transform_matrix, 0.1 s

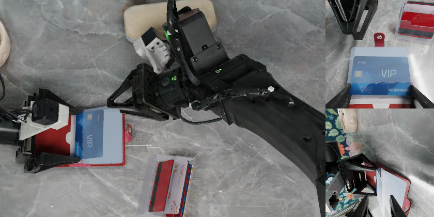R 421 56 64, 2 82 -57, -4 -57 -82, 33. L 383 145 24, -3 -88 -47, -100 3 0, 85. Camera 156 1 752, 34 -2 -94, -6 -100 0
right matrix: 0.999 -0.036 0.017 0.421 -0.034 -0.573 0.819 0.056 -0.020 -0.819 -0.574 0.064; gripper: 0.033
left matrix: -0.018 -0.999 -0.028 0.383 -0.470 0.034 -0.882 0.145 0.882 -0.002 -0.471 0.024; gripper: 0.085

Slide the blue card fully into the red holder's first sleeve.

right matrix: 0.999 -0.038 0.017 0.421 -0.035 -0.573 0.819 0.056 -0.021 -0.819 -0.574 0.064; gripper: 0.032
left matrix: -0.019 -0.999 -0.027 0.385 -0.473 0.033 -0.880 0.145 0.881 -0.004 -0.473 0.025; gripper: 0.080
